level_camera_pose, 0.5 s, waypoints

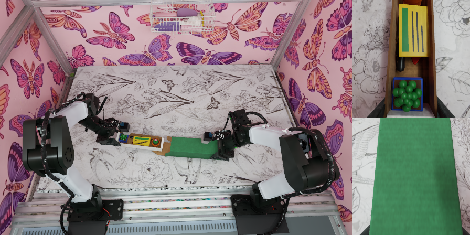R 154 847 384, -59 81 6, 8 -2 100, 67. L -242 819 425, 50 86 -1, -9 4 -99, 54. Camera 877, 0 84 54, 100 0 0
R539712346441581506508498600067 L439705356550586499491504401054

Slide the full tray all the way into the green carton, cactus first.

R539712346442581506508499600063 L445709355550586497491501400046
